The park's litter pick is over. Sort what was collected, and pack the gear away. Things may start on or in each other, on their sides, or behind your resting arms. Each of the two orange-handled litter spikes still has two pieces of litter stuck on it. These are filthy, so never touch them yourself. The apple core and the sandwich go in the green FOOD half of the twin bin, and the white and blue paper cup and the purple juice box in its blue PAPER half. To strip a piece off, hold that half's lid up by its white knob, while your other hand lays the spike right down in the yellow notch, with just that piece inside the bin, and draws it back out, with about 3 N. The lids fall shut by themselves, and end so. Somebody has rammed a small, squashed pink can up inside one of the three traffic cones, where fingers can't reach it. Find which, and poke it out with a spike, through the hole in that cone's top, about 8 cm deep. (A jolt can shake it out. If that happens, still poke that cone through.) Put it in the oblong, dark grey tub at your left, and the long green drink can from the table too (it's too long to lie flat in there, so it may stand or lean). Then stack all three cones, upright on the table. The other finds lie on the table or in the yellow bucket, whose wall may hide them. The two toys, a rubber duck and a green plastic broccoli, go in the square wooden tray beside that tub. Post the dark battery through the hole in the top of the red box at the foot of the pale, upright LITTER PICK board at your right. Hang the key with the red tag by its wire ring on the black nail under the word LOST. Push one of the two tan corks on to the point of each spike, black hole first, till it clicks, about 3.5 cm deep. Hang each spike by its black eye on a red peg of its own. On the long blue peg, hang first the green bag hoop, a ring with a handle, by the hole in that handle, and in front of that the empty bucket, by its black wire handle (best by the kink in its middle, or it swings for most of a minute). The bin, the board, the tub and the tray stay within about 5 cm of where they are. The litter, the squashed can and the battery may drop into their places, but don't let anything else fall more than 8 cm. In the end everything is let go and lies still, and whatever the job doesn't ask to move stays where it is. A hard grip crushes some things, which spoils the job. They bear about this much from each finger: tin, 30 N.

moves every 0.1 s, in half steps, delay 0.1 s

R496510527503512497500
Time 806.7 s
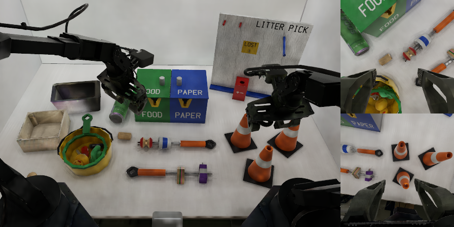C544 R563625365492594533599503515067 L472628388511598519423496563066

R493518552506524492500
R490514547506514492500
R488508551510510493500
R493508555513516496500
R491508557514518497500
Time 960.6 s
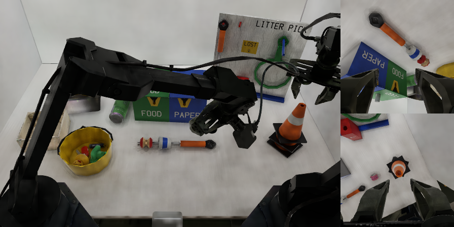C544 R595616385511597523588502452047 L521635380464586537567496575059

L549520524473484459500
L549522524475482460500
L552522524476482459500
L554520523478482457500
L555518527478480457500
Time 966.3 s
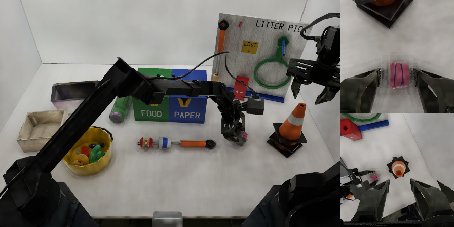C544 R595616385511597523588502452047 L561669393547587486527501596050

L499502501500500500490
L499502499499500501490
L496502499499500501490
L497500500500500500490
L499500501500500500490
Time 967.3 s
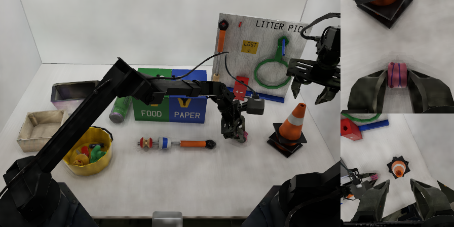C544 R595616385511597523588502452047 L561669393547587486527501596026

L500500500500500500495
L500500500500500500505
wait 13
L489458500
L477416503500500503500
L445390515503496506500
L419388529506492509500
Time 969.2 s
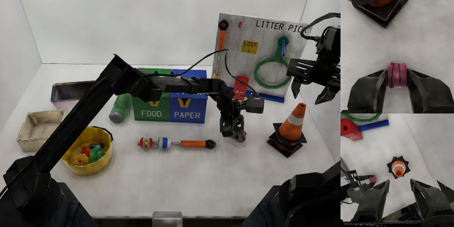C544 R595616385511597523588502452047 L558664391545588484528503596026

L406412536504490510500
L409430536503490509500
L418438528503492509500
L448452518503494506500
L448452518503494506500
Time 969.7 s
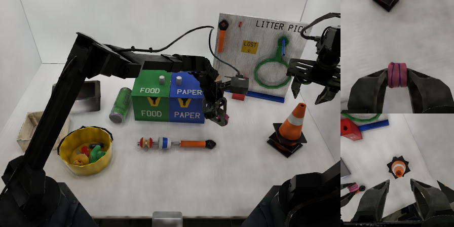C544 R595616385511597523588502452047 L541649396538591487523504597026

L439452518503494506500
L425442524504492507500
L443452525504492504500
L443456522503492506500
L438454519503494506500
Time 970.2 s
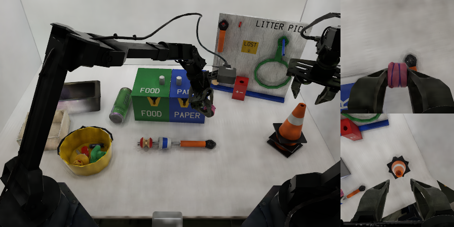C544 R595616385511597523588502452047 L529642398534593489520504598026

L423446522504492507500
L442458521503492506500
L440462522503492506500
L433462518503494509500
L419456523503492509500
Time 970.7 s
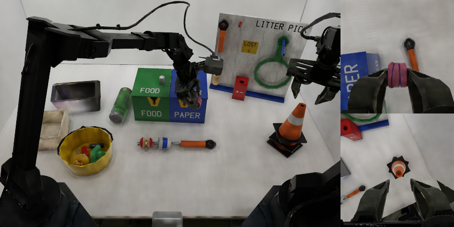C544 R595616385511597523588502452047 L517635400529595491517504598026

L439468521503494506500
L436474521503494506500
L431478521504494507500
L415476525504494507500
L436480521503494506500
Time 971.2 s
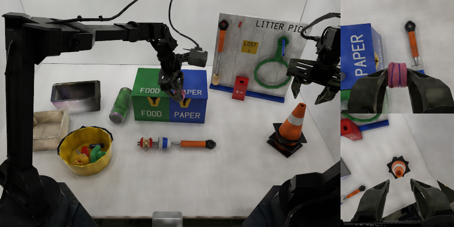C544 R595616385511597523588502452047 L505631403525597492514504599026

L435488522503496506500
L429494522503498506500
L415494528504496507500
L433494524503494506500
L435498522501494504500
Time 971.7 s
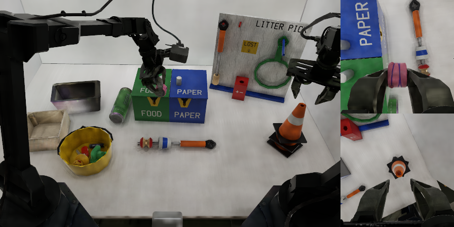C544 R595616385511597523588502452047 L489630409521598495510503599026

L432504522501496504500
L416508526501494507500
L435502522500494506500
L436504521500494506500
L429508522500496506500
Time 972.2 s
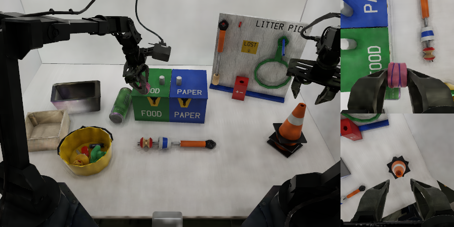C544 R595616385511597523588502452047 L478632412518598495508504600026

L415512528500494506500
L435512519497494506500
L433516518497494506500
L432520519499496507500
L416522526499494507500
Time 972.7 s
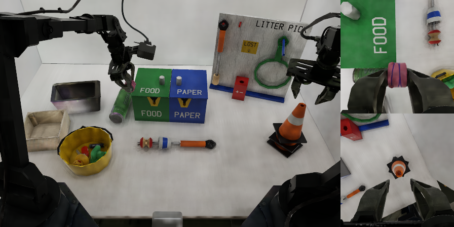C544 R595616385511597523588502452047 L464633417514599495506504600026

L435516519497494506500
L435516522499496504500
L431514526500496506500
L416518532499494507500
L438512525499494504500
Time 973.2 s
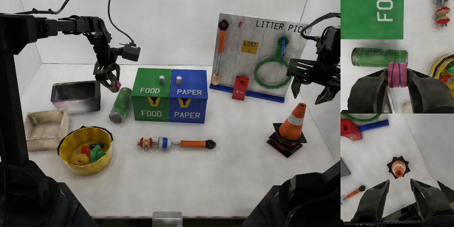C544 R595616385511597523588502452047 L450636421511599495502505600026

L436512524500496506500
L429512525
L414516529500496506500
L433512524501494504500
L433512524501494504500
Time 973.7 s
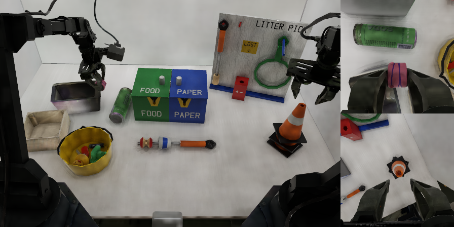C544 R595616385511597523588502452047 L436639425508600495500505600026

L432512525500498506500
L415516531500496506500
L433512521501496504500
L433512521501496504500
L429512525503498506500
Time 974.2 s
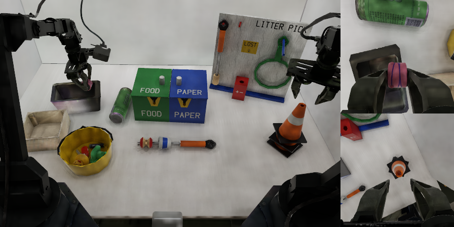C544 R595616385511597523588502452047 L425641429506600495499505600026

L415516528501498507500
L432510519
L432512519501496504500
L431516524503498506500
L419520526503498506500
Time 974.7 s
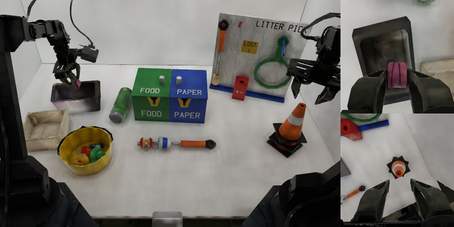C544 R595616385511597523588502452047 L411645434502600497498503600026

L433514518503498506500
L456524512
L476536507
L482538507
L482534504
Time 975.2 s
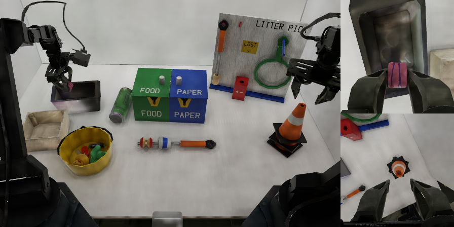C544 R595616385511597523588502452047 L404651437500600498498502600026

L480528503
L483518500
L484516498
L487516499
L486518497
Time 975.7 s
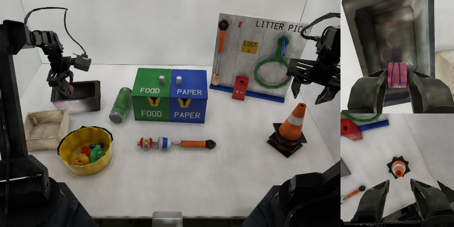C544 R595616385511597523588502452047 L403655437500600499498501600026

L489520497
L486520494
L487518496
L489512494
L487508493
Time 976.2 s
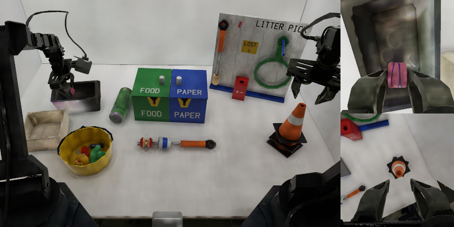C544 R595616385511597523588502452047 L403658438500600499498501600026

L486506494497498500514
L487506493497498500511
L487502496499498501507
L489502497
L496502499
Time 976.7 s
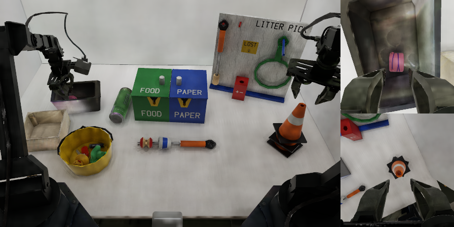C544 R595616385511597523588502452047 L402658437500600498498502600036

hold
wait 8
L499452501
L499408501
L507390501504492496500
L514396503509486492500
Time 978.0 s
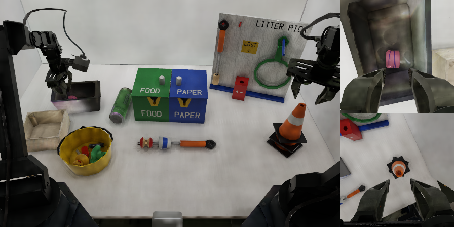C544 R595616385511597523588502452047 L402653436500600495497505600036

L517430500509474486500
L518454496509466483500
L521474490507462479500
L526482489507462479500
L528484489509462477530
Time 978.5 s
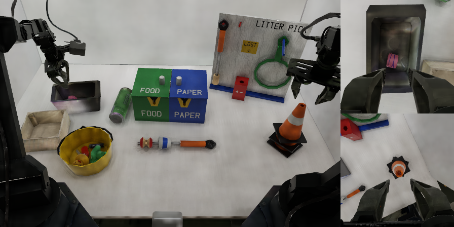C544 R595616385511597523588502452047 L407643435512599500475503597036

L528484489509462477530
L537482486510460479518
L545484481509460477500
L555484476509462477500
L561486474507462479500
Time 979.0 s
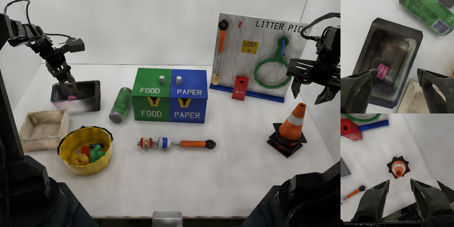C544 R595616385511597523588502452047 L416642430528595511445507583065

L565488472507462479500
L571490472507462479500
L572490474507464479500
L572492474509464477500
L567500474509462477500
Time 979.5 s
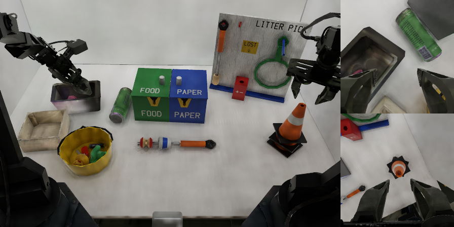C544 R595616385511597523588502452047 L428642424538589525424514563065

L565506472507462479500
L555510476506464477500
L550514479506466472500
L541518482507468470500
L537518483507468470500
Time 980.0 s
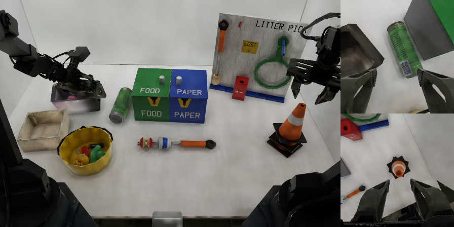C544 R595616385511597523588502452047 L439644420545580541413528541065

L533522485504466473500
L534528483502466476500
L533534482499468482500
L528538480497474486500
L524536482496478490500
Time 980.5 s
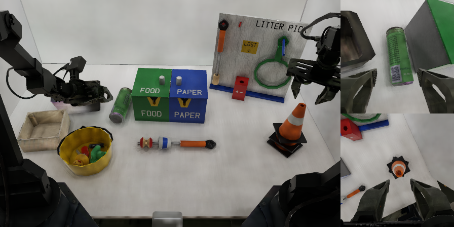C544 R595616385511597523588502452047 L444648419545571555411540522065

L518526485497488494500
L518524485496492499500
L513526485496492499500
L517528480494494500500
L517528480494494500500
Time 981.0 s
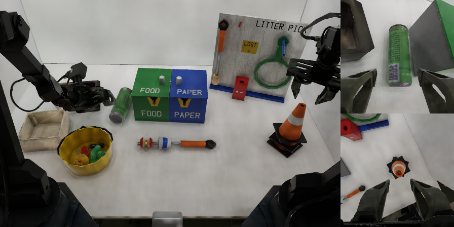C544 R595616385511597523588502452047 L446651418541569560410543511065

L517526480496494501500
L517524483497494500500
L514520483
L510518485
L509514486
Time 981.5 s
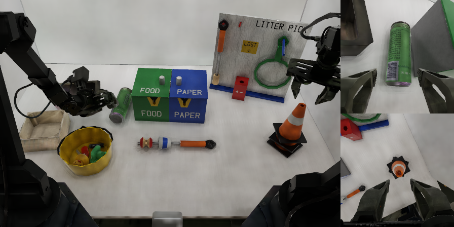C544 R595616385511597523588502452047 L447653418537569562410544505065

L510514485496506501500
L509512486496506501500
L510514485496504501500
L509510489
L506506494
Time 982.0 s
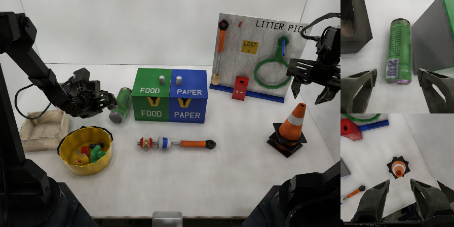C544 R595616385511597523588502452047 L448654416538570561410543505065

L501504496
hold
hold
hold
hold
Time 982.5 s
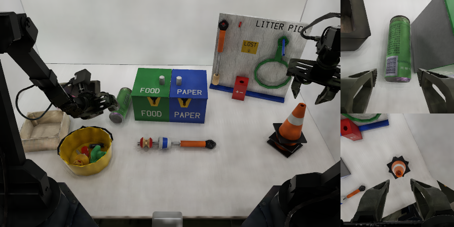C544 R595616385511597523588502452047 L449655416538570560410543506065

L510518513
L518530521
L522532528
L520524531
L511512526
L508508526
